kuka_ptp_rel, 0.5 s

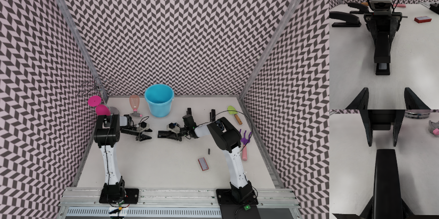R joints 29 132 70 18 -52 -38, 365 48 12, 0 90 -43, 100 0 0, 31. L joints 3 127 73 -43 67 99, 360 168 35, -1 -93 -38, -100 1 1, 51. Camera -120 53 885, 64 2 -77, 1 -100 -2

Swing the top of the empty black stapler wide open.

R: PTP_REL {A1 0.09, A2 -2.47, A3 0.13, A4 -2.32, A5 0.19, A6 0.60}
R: GRIP(59.7)
L: GRIP(51.8)
